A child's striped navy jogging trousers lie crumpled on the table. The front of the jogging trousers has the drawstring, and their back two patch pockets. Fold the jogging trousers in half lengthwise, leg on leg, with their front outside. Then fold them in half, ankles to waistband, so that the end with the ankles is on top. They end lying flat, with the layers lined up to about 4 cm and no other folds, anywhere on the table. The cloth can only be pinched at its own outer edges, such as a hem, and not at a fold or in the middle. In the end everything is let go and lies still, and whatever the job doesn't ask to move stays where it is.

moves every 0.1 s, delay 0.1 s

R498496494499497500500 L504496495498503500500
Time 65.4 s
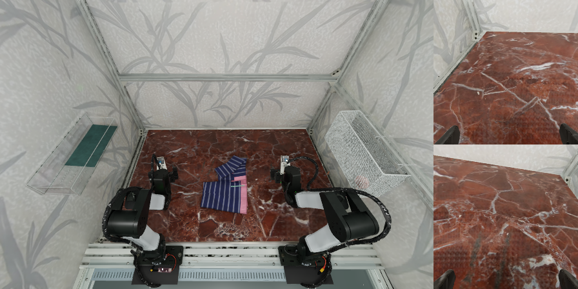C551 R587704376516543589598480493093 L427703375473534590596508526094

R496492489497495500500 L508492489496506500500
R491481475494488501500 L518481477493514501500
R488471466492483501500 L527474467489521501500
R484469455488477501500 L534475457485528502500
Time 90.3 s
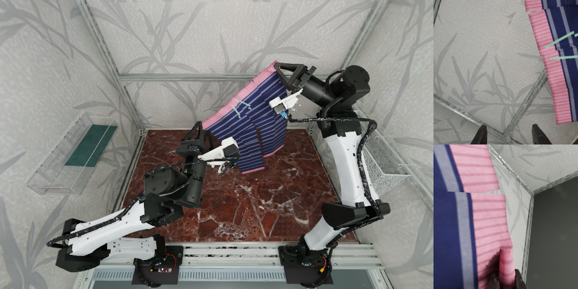C551 R542566376419472552479430431012 L492587336518477596548587512041

hold
hold
hold
hold
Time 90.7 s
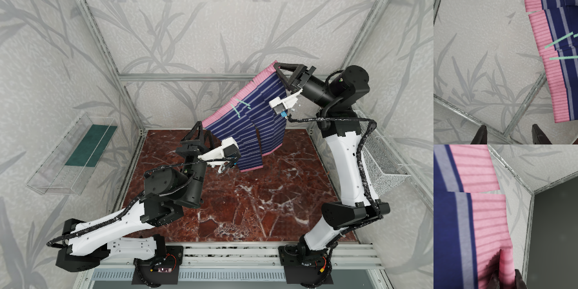C551 R542566376419472552479430431012 L492588336518477596547587512041

hold
hold
hold
hold
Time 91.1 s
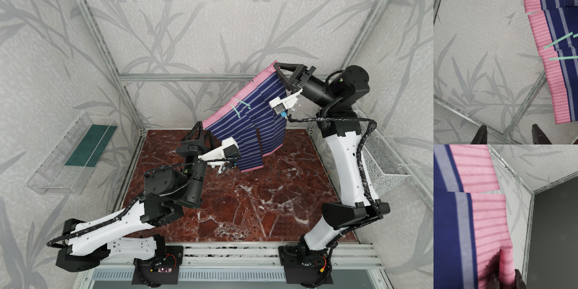C551 R542566376419472552479430431012 L492588336519477596547587512041

hold
hold
hold
hold
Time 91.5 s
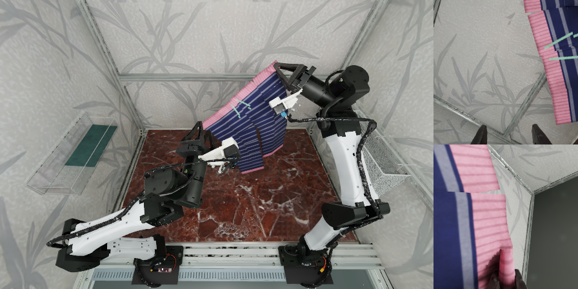C551 R542566376419472552479430431012 L492588336519477596547587512041

hold
hold
hold
hold
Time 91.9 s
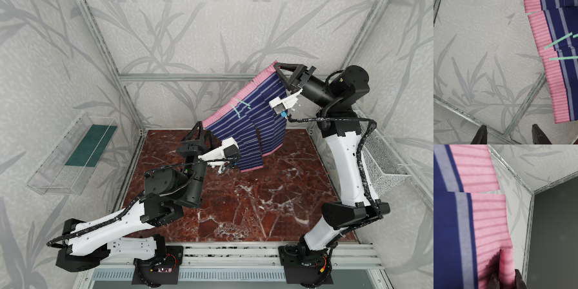C551 R542566376419472552479430431012 L492588336519477596547587512041

hold
hold
hold
hold
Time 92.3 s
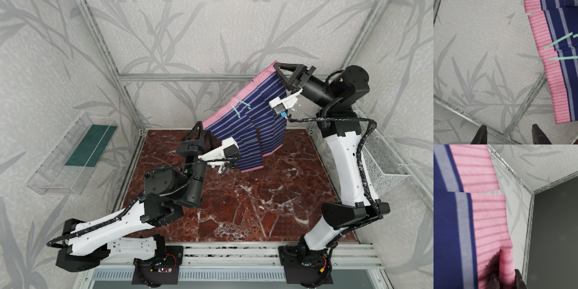C551 R542566376419472552479430431012 L492588336519477596547587512041

hold
hold
hold
hold
hold
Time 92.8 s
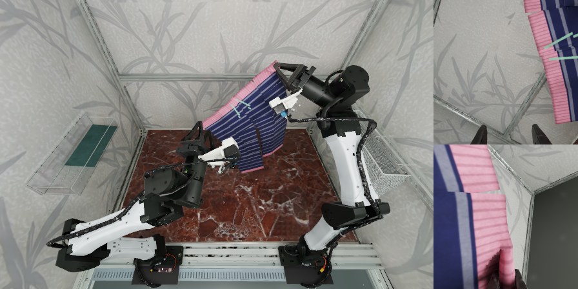C551 R542566376419472552479430431012 L492588336519477596547587512041

hold
hold
hold
hold
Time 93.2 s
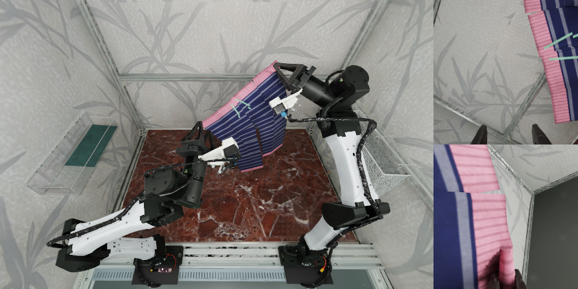C551 R542566376419472552479430431012 L492588336519477596547587512041

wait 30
L502502506500500498500
L505504512
L510507521499501495500
L513509527499501494500
L515510530498503492500
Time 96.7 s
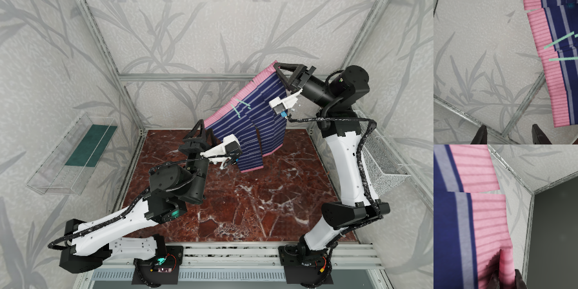C551 R542566376419472552479430431012 L493590341517477596549586512041

L515510530498504492500
L515508529499505491500
L515508529499505491500
L515508529499505491500
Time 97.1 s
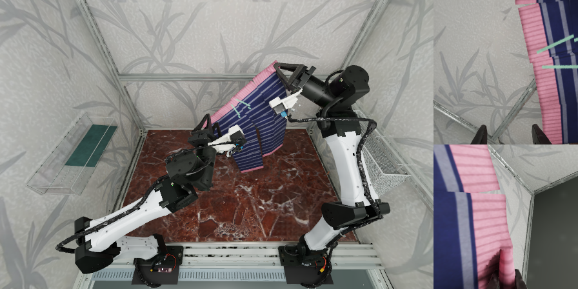C551 R542566376419472552479430431012 L498594352517479596554584509041

L515506529499505490500
L514505529499504489500
L513504529500504488500
L512503529500504488500
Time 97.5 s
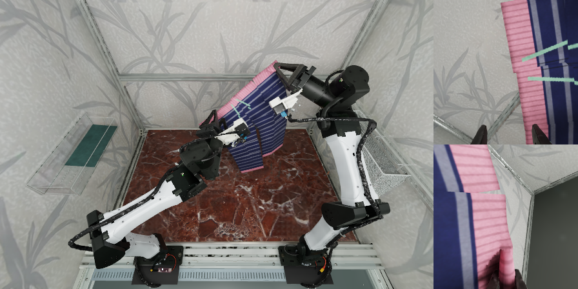C551 R542566376419472552479430431012 L503598362518481596559581505041

L511502529500504488500
L509499526501504489500
L506497524501503489500
L502495519502501491500
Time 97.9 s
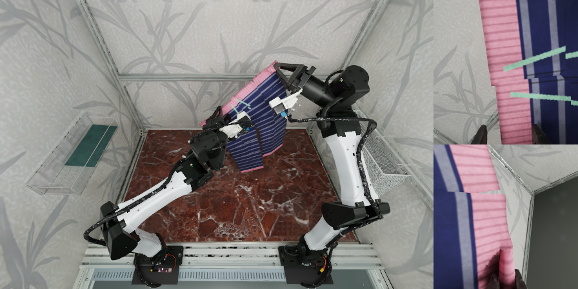C551 R542566376419472552479430431012 L507602371519482596564577501041

L500492514502500493500
L498491507503501495495
L497490503503501495495
L496492501503501496485
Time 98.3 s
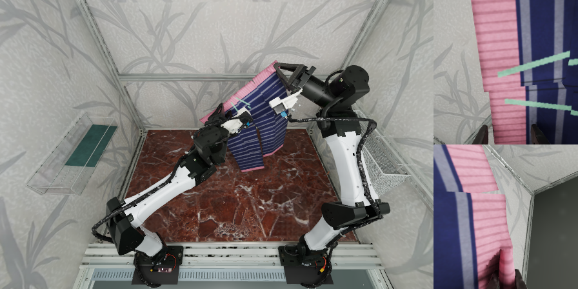C551 R542566376419472552479430431012 L508602375520482596566575500037

L496492501503500496488
L496492501502500496483
L496493501502500496489
L496494500502500497489
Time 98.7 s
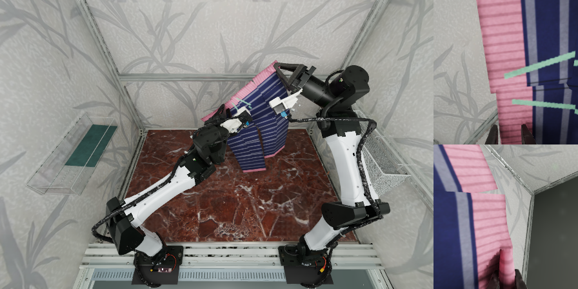C551 R542566376419472552479430431012 L507601375520481596568574500015

L497495499502500498494
L498496499501500499487
L499498500500500500488
L499500500500500500489
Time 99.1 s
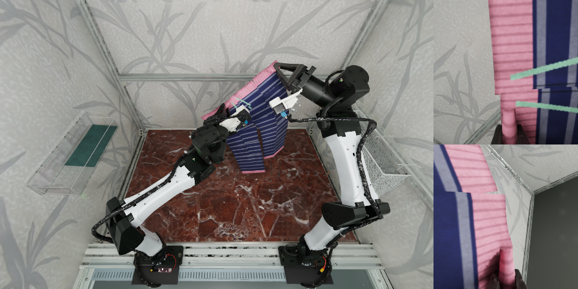C551 R542566376419472552479431431012 L507600375520479596569572501012

hold
hold
hold
hold
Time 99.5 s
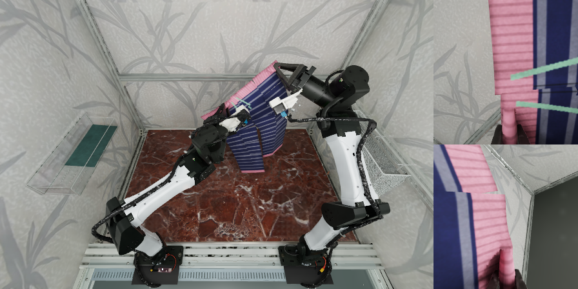C551 R542566376419472552479431431012 L507600375520479596569572501012

hold
hold
hold
hold
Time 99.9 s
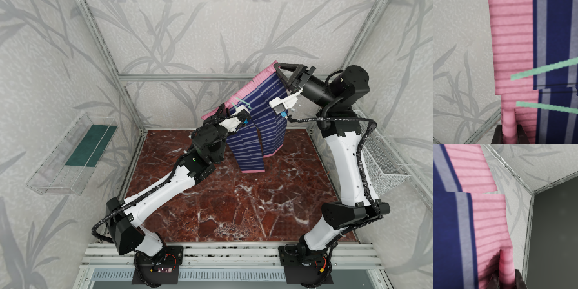C551 R542566376419472552479431431012 L507600375520479596569572501012

hold
hold
hold
hold
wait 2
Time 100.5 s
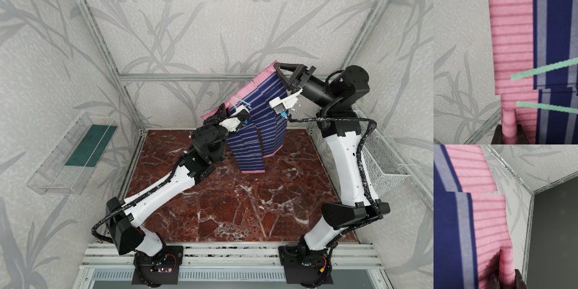C551 R542566376419472552479431431012 L507600375520479596569572501012

hold
hold
hold
hold
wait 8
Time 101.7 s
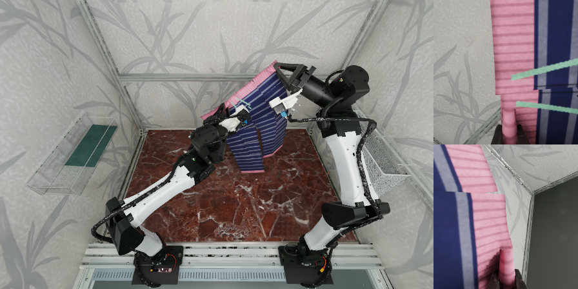C551 R542566376419472552479431431012 L507600375520479596569572501012

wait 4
R499501505499498502490
R498502510497497503490
R494504522494494507490
R491506532491492509490
R490506538490489512490 L500500500
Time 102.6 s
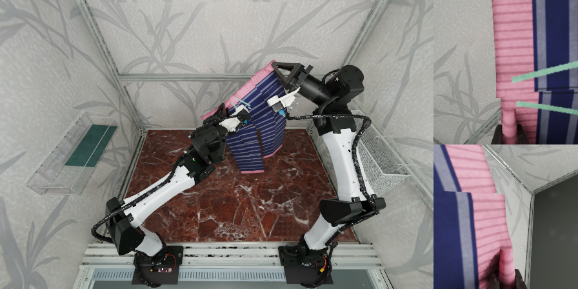C551 R541568383419471550485427433012 L507600375520479596569572501012

R490505539489488513490
R491502532489488512506
R493498523491489511500 L500499500
R497495510493492508514 L500498500
